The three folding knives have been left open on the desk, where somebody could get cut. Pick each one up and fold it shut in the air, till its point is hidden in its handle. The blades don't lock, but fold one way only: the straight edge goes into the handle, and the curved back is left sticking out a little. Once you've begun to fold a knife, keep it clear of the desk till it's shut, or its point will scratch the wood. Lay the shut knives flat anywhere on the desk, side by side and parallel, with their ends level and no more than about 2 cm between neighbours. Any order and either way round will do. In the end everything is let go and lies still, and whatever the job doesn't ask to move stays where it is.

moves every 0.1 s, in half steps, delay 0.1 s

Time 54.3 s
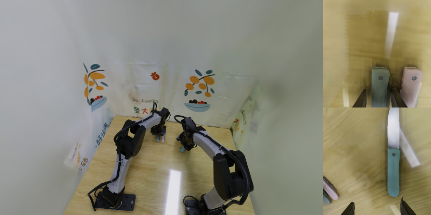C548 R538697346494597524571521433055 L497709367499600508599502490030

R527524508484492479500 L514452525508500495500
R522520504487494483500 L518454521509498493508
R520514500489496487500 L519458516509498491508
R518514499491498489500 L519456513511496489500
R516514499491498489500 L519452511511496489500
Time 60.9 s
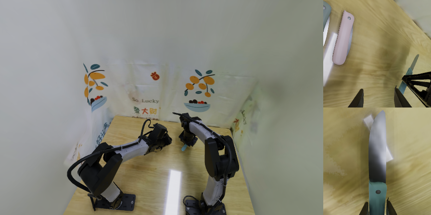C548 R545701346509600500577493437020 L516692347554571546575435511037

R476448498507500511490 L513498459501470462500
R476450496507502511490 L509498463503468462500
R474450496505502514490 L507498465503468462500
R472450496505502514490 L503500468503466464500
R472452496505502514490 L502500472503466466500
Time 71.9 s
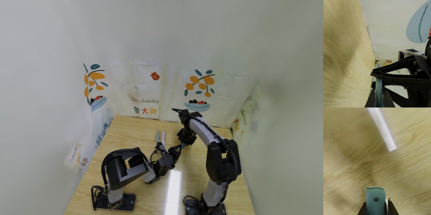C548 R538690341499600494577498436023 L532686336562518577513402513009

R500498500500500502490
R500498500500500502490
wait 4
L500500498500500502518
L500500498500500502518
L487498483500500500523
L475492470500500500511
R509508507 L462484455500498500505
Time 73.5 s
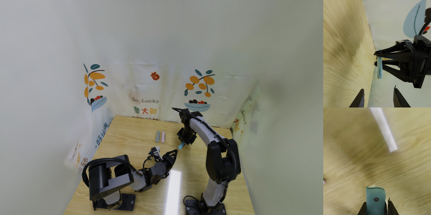C548 R537691343497600496580500440023 L523683325562519576515402512035

R454542574511456491490 L487494489
R450544574511454489490 L491496493
R465534559509464489490 L496498494
R466532555509466489490 L498498496
R468530555511468491490 L498498496
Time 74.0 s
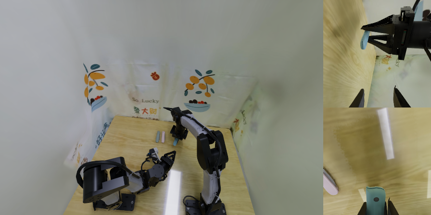C548 R529698354499600501592501461023 L521683323562518576514402512035

R465532559511468491490 L498498496
R473530542507476491490 L498498496
R479528538507480491490
R481524538507482491490
R481522538507484493490
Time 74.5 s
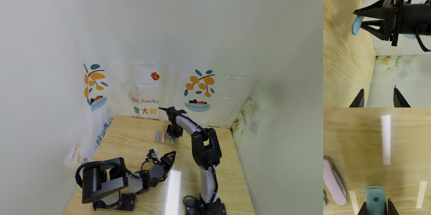C548 R523702360500600505597501476023 L521682323562518577513402513035

R481522534505486494490
R484522531505488494490
R484520531505488494490
R484520529505488494490
R482522530505488494490
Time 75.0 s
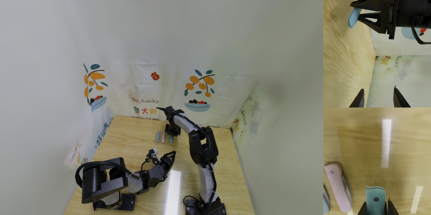C548 R521704364500600507599501484023 L521682323561518577513402513035

R486520527505492494490
R490518523504494494490
R494514521504496494490
R495514518504498496490
R495514516504498496490
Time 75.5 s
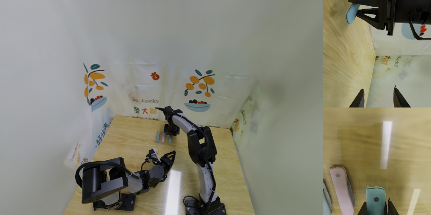C548 R519704365501600509599500487023 L521682323561518577513402513035

R495514516
R497512512
R497508508
R498502506
R498500504
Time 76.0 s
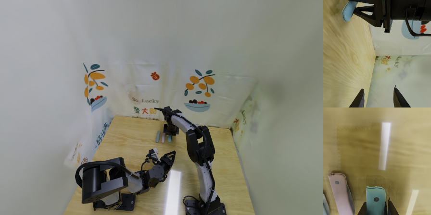C548 R519706367502600509599499488023 L521682323561518577513402513035

hold
hold
hold
R492506499
R486510499
R486510497
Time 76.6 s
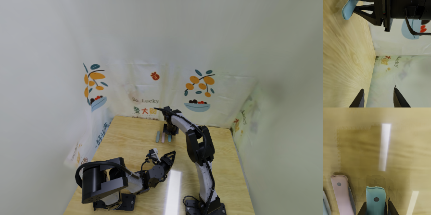C548 R518707367503599510599499489023 L521682323561518577513402513035

R490512499
R494512500
R498516500
R500518496
R502520494
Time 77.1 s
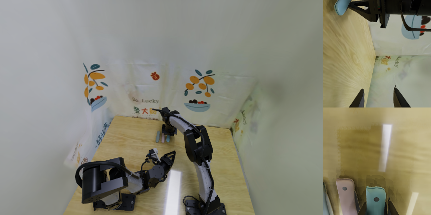C548 R516709368502599511600499490023 L521682323561518577513402513035

R503518490496504498490
R505518486494504496490
R507516485494504496490
R505512488494504498490
R507508487496504498490
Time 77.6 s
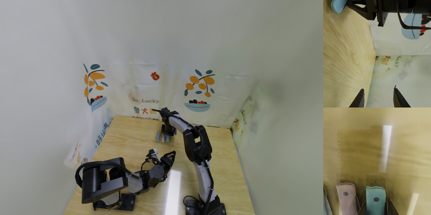C548 R516710368502599512600499491023 L521682323561518577513402513035

R505508488
R507508487
R505508488
R505506490
R504504494
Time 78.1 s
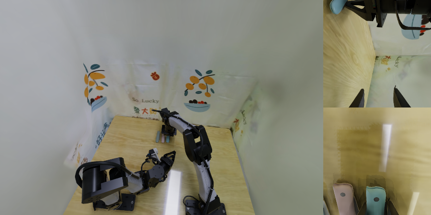C548 R516711368503599511599499489023 L521682323561518577513402513035

R504502494
R504502494
R504502494
R502502494
R504502494
R502502496
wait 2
R500502498498500500514 L500500502500500500510
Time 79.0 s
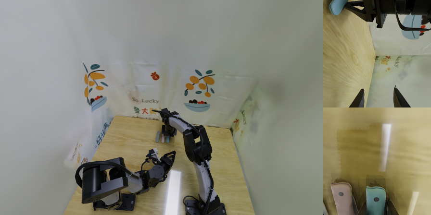C548 R516711367503599511599498489023 L521682323561518577513402513035

R502502498498500500508 L500500502500500500510
L500500502500500500514
L500500502500498500510
L500500502500498500505
hold
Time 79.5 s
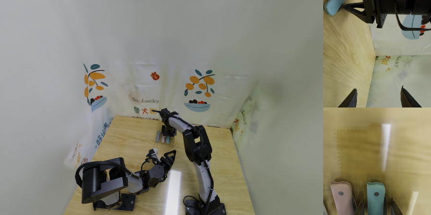C548 R516711367503599511599498489031 L521682323561518577513402513054

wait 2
R495490506 L500500500500500500510
R493480513 L500498500500500500510
R491464517 L500500500500500500514
R488448529508500503500 L502498500502500500510
R490424523512500505524 L502496500502500498514
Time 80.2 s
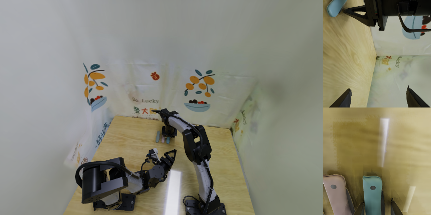C548 R517711364505600505599496489031 L521683323561519577514402513069

R495410512512500505524 L502498502502500498510
R498398502515500507536 L500500502500500500513
R497384508521500510526 L500504500500500502509
R495384510523500510512
R495410510519500509500
